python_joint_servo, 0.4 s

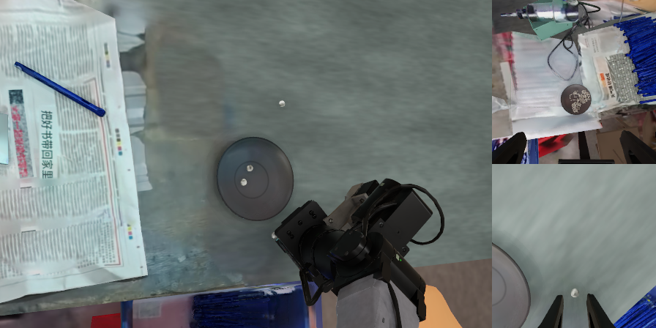R joints -35 126 94 -44 2 6, 385 -520 22, 17 -15 -97, -66 -75 0, 26. L joints 12 77 99 -85 6 11, 276 295 309, 45 0 -90, 0 -100 0, 92. Camera 333 -144 715, 19 -38 -91, 10 -91 40
right.servo_j([-0.609, 2.193, 1.643, -0.775, 0.039, 0.098])
right.gripper.move(0.026)
left.servo_j([0.218, 1.348, 1.721, -1.476, 0.109, 0.191])
left.gripper.move(0.092)

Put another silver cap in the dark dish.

right.servo_j([-0.606, 2.228, 1.655, -0.767, 0.044, 0.099])
